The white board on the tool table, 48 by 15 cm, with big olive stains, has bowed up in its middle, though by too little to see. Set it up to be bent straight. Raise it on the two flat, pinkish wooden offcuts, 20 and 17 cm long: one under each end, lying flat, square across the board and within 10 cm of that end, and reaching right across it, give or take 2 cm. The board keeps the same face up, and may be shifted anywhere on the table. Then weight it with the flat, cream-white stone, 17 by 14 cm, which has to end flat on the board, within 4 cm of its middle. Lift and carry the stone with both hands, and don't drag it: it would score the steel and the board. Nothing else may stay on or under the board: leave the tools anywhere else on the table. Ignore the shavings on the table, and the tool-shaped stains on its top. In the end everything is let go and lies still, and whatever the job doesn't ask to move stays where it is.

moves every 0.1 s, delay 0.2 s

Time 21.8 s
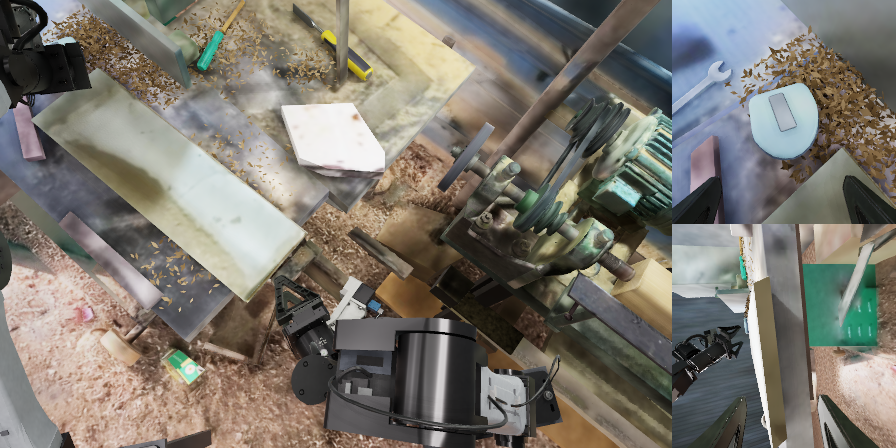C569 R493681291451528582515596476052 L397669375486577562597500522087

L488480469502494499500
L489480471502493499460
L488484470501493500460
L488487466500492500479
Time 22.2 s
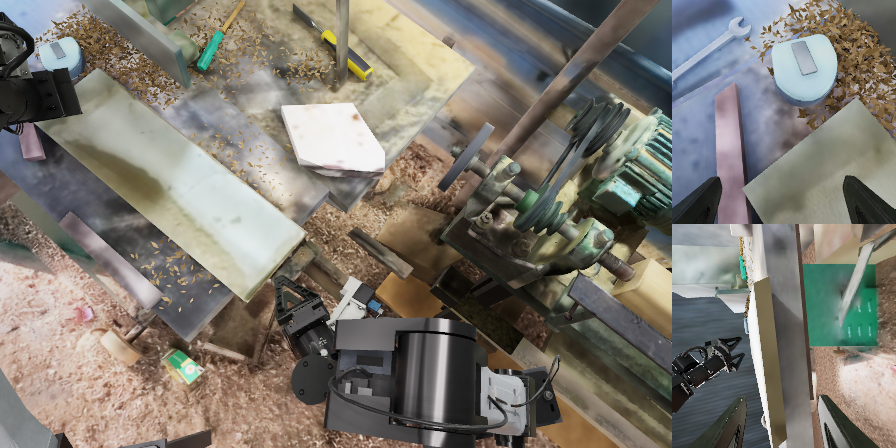C569 R493681291451528582515596476052 L396669363485580559596499526077

L486486471501492501500
L487485478501493501500
L488486482501493501500
L488488483501493502500
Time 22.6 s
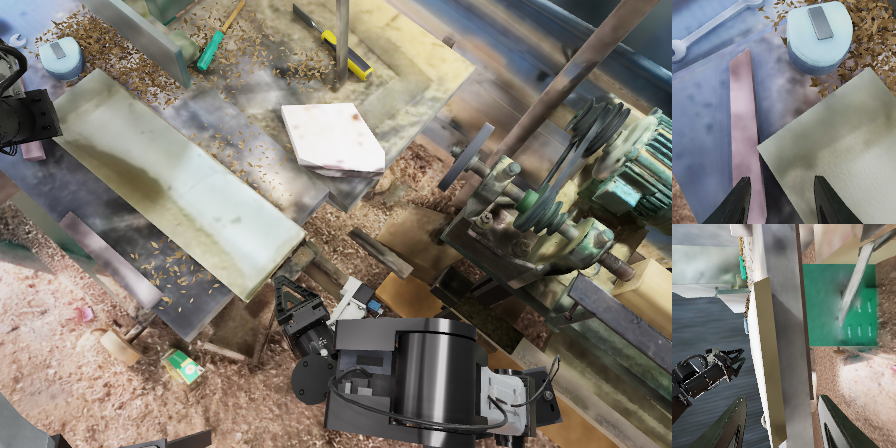C569 R493681291451528582515596476052 L395670354485582556595498530046

L489490483501493502500
L489489485501493502500
L488488487502493502500
L488487487502494502500
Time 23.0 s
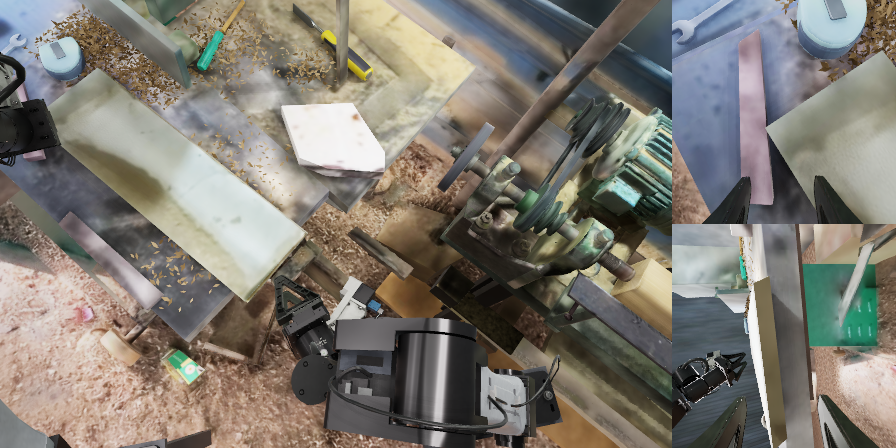C569 R493681291451528582515596476052 L395671350483583553595498532046

L488487487502494502500
L488486489502494502500
L489485492503494502500
L490485494503495502500
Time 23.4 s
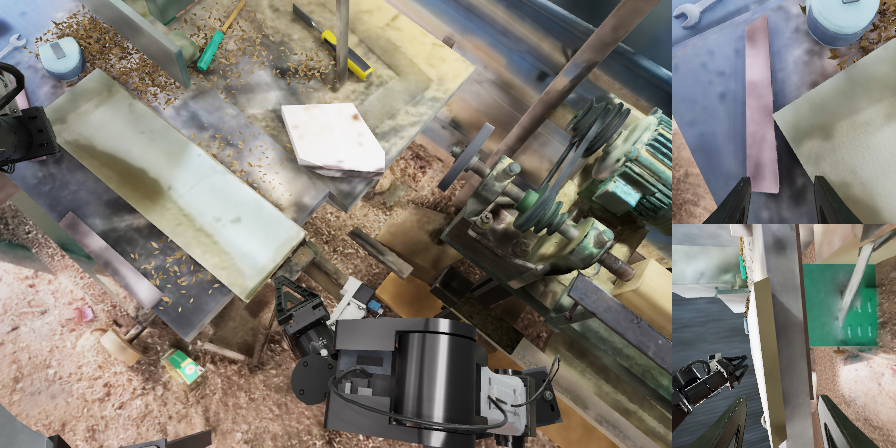C569 R493681291451528582515596476052 L394672347482584551594499534046

L490485495503495502500
L490485495503496502500
L490485495503496502500
L492487497503496502500
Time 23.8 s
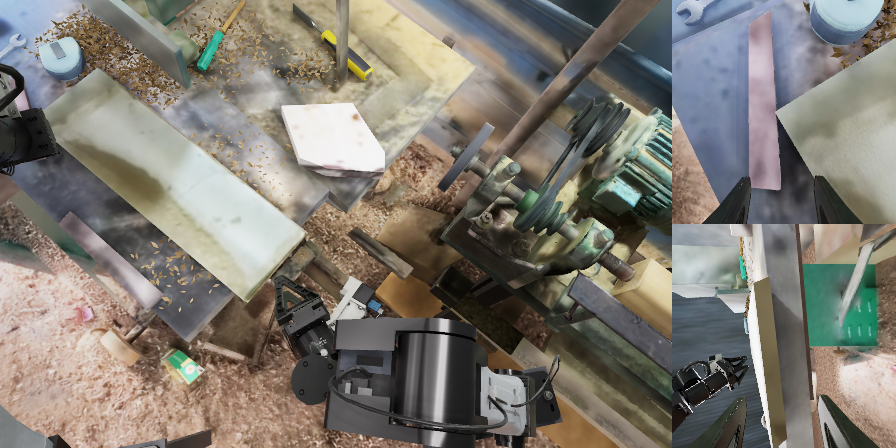C569 R493681291451528582515596476052 L394672346482584551594499535046

L495492498502497502500
L499499498
L500502498
hold
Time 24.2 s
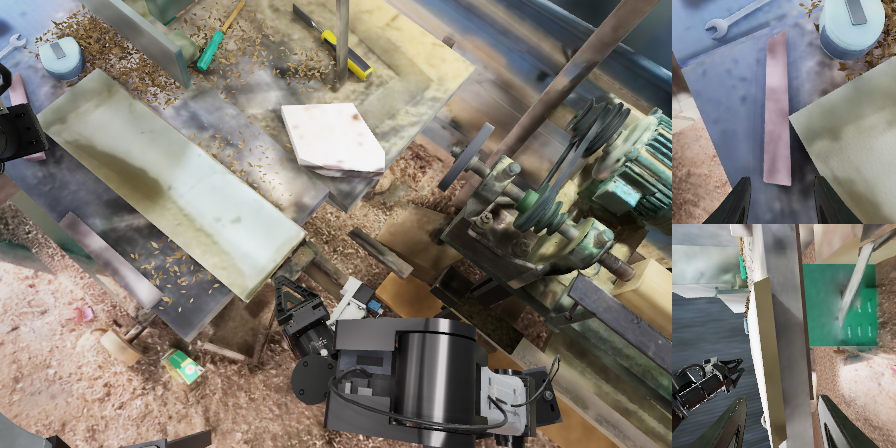C569 R493681291451528582515596476052 L392668345478582553592500539046

hold
hold
R503500505499498499500 L499507500
R506501510497495498500 L497515500
R509501513496493496500 L497521498
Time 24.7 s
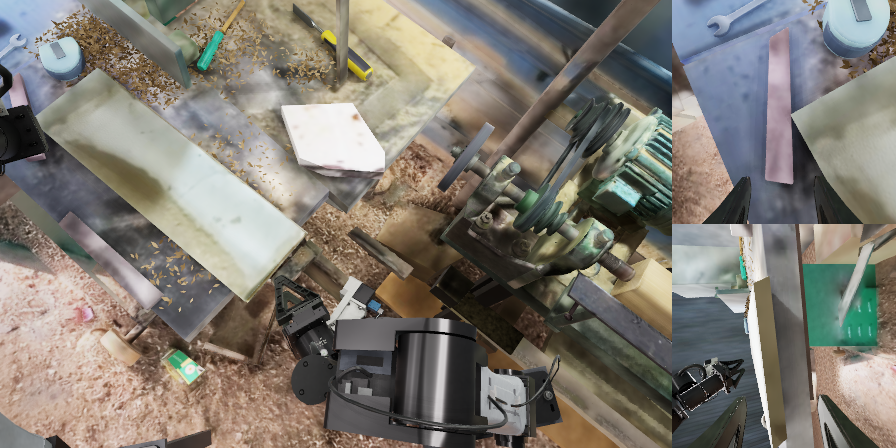C569 R493681291451528582515596476052 L391669345477582553592500539046

R512501514496491495500 L496526496
R498496513497492498500 L498529496497500498500
R488494511499494500500 L499531497496500498500
R482493509500495501500 L501531497495501498500
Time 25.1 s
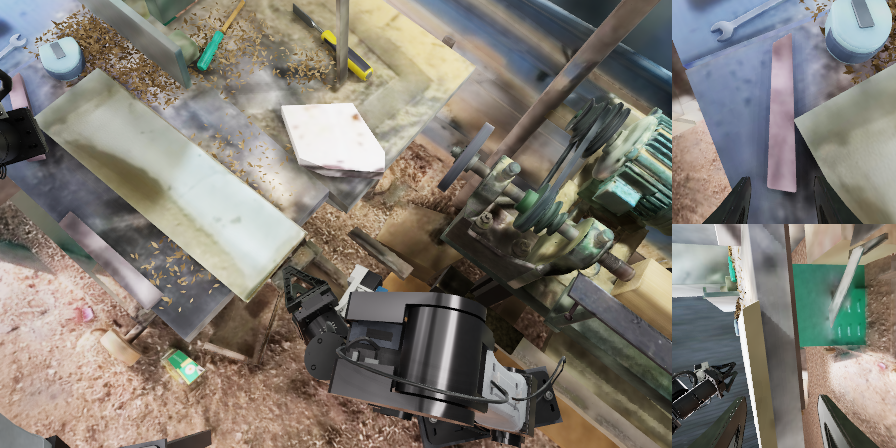C569 R496683295449534579520594472052 L390670346476579556592500540046

R482491510501497502500 L501529498495501498500
R486491510 L501526498496501498500
R488490510 L501523499496501498500
R490490509 L501523498496501498500
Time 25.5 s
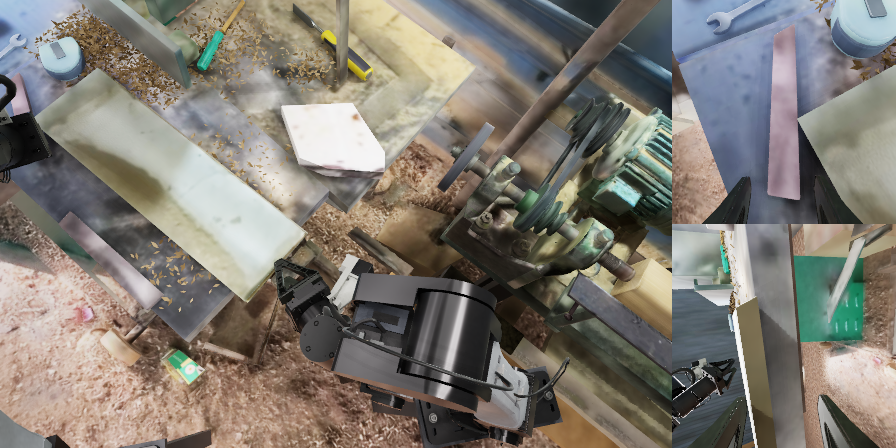C569 R492684298446537576522593471052 L390673346476580556592500540046

R491490509 L500523498496501498500
R491490509502500502492 L500523500496501498500
R491490509502500502492 L500523501496501498500
R494491508 L500522501496501498500
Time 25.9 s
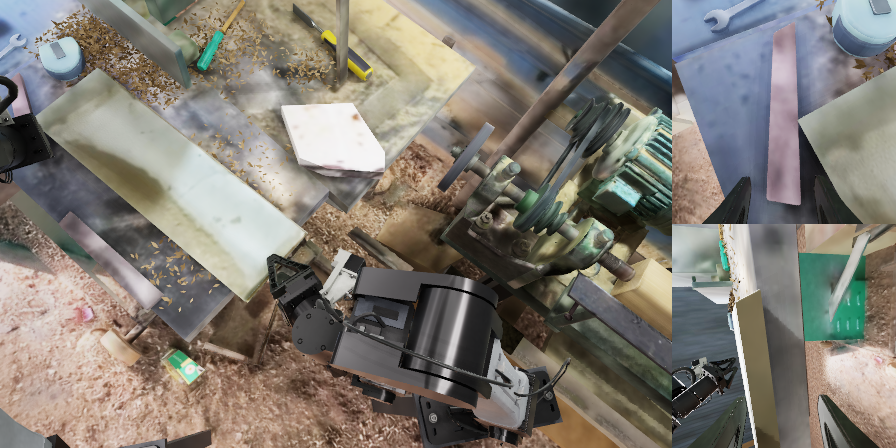C569 R490684300446537576522593471050 L390674346476580556592500540046

R497492506 L500517501497501499500
R498493505 L500514502
R498493504 L499513502
R498493504 L499513501
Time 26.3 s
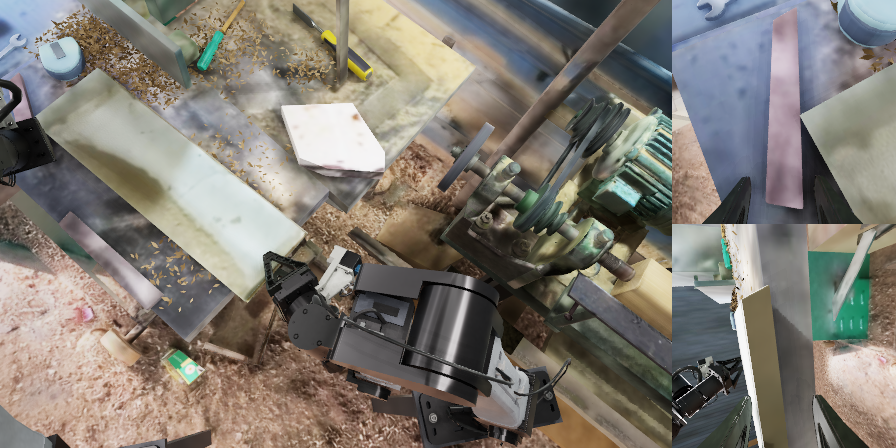C569 R488683301445536576521593471045 L390677346476581554592500540046

R499493504 L500511502
R499493504 L499504503
R498493503 L499498504
R498494501 L499496504
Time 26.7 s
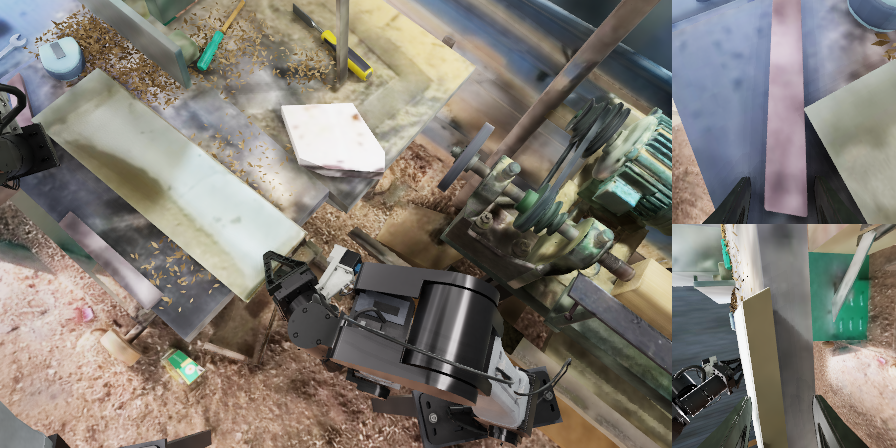C569 R488683301445536576521593471045 L390681345477582552592500540046

R499497500 L499498503
L500499501
hold
hold
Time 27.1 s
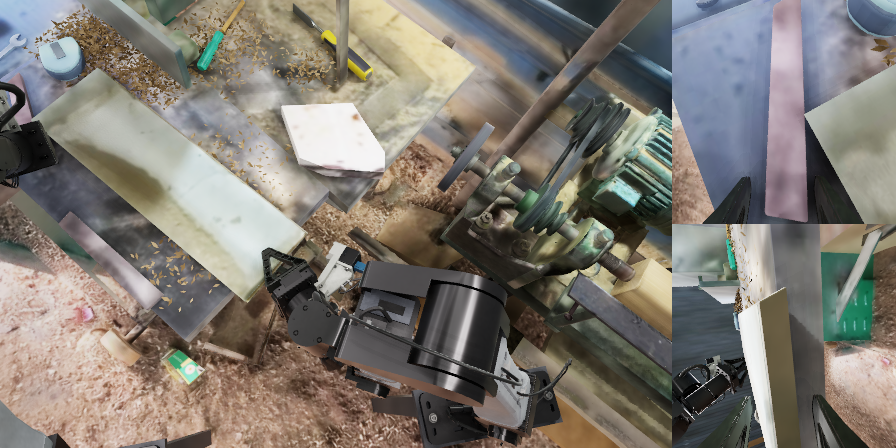C569 R488682302445534576520594472045 L389680346477582553592500540046

hold
R500500500500500500495 L500500500500500500495
R500500500500500500495 L500500500500500500495
R500500500500500500490 L500500500500500500490
R500500500500500500490 L500500500500500500490
R500500500500500500490 L500500500500500499490
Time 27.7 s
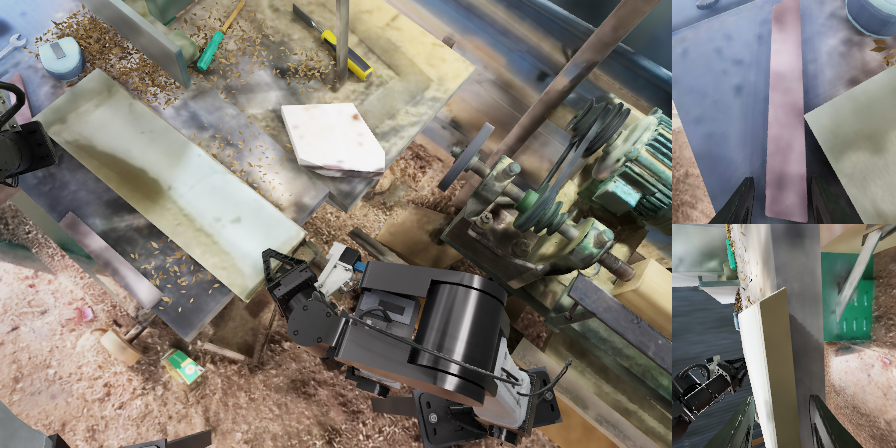C569 R488682302445534576520594472038 L389680346477582553592500540039

R500500500500500500490 L500500500500500500490
R500500500500500500490 L501500500500500500490
R500500500500500500490 L501500500500500500490
R500501500500500500490 L501500500500500500495
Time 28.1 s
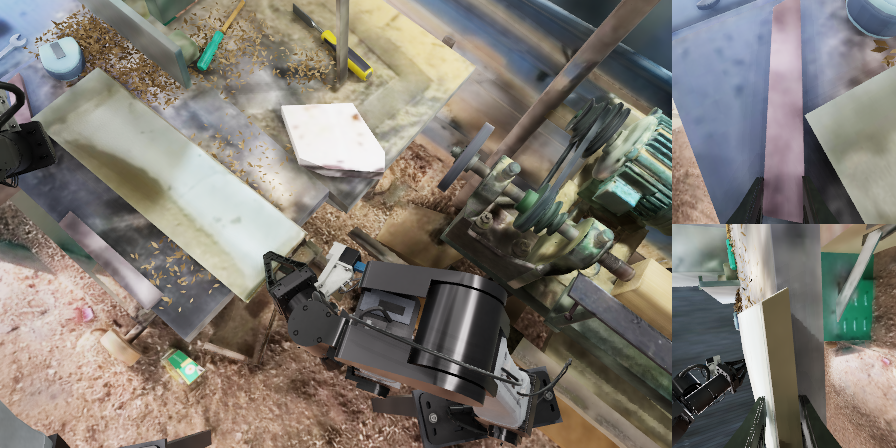C569 R488682302445534576520594472024 L389680346477582553592500540027

R501502500499500500495 L501500500500500499495
R502504499499500499495 L501500500500500499495
R502504499499500499495 L499488499500500500505
R501504499499500499505 L497476498
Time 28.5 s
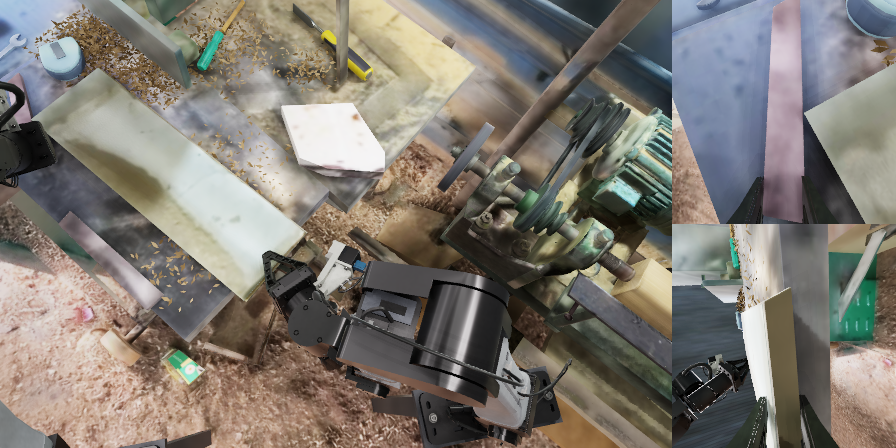C569 R487681302445533576520594473023 L389680346477582553592500540026

R501504499 L497471494501505500500
R501503499 L498468490504511500500
R503497500 L502467479506517501500
R504490501499501500500 L510471466505521501500
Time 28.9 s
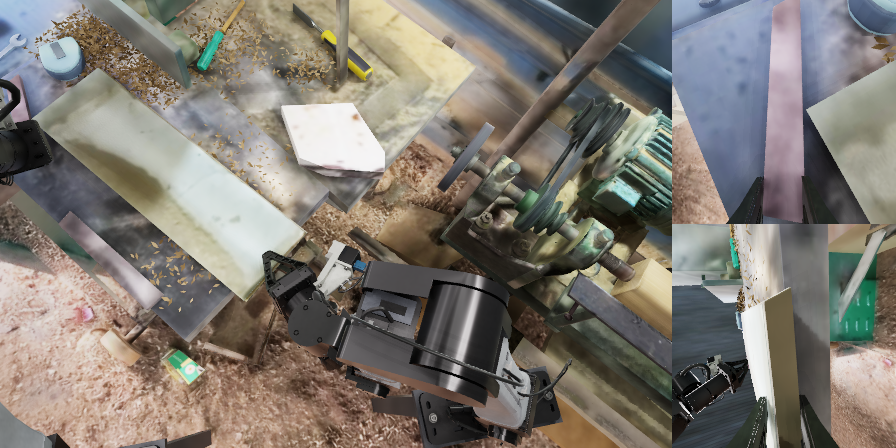C569 R487681302445533576520594474023 L388678345478583551592500538026

R503488501 L513480468504519501500
R505484501499500500500 L515485467503519501500
R507481501498499499500 L517487463503519501500
R508478501 L517488460503519500500
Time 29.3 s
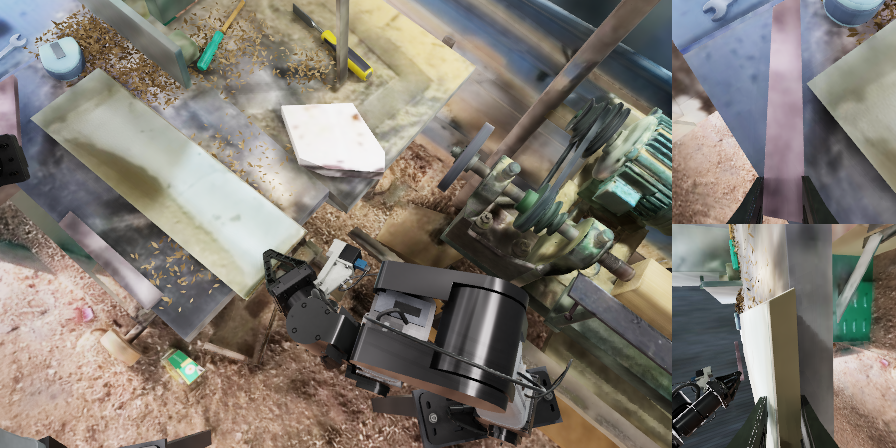C569 R488679302446536576522593472023 L388671336486581557597500524026

R508476501498498499500 L517486459504519501500
R507475501498498499500 L519488458503519501500
R507474501498498499500 L520491458502519500500
R506476501498498499500 L521494457502519500500
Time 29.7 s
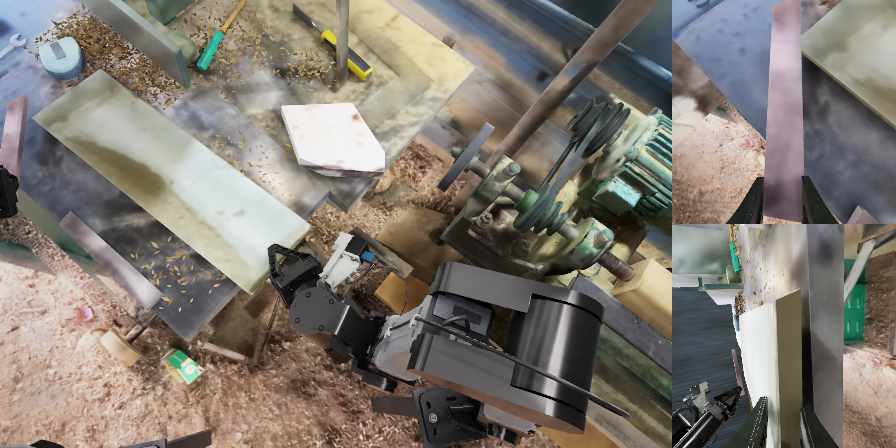C569 R490674303447540575526591469022 L391669324495580559600500509026

R504476502499498499500 L522496456502520500500
R502477503499498499500 L523497457502519500500
R498478504 L523497458503520501500
R497478504501497501500 L524498458503520501500
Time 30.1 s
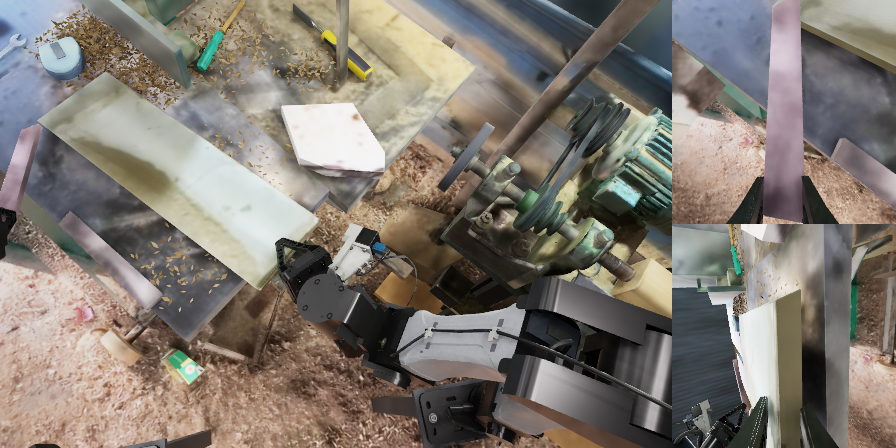C569 R493668303448545572530589466022 L394668310504581559600500494026

R495479504502497502500 L525500459502520500500
R495482503502498502500 L527501460502521501500
R493484502502498502500 L528502460503522501500
R493485503503498502500 L528502463503522501500
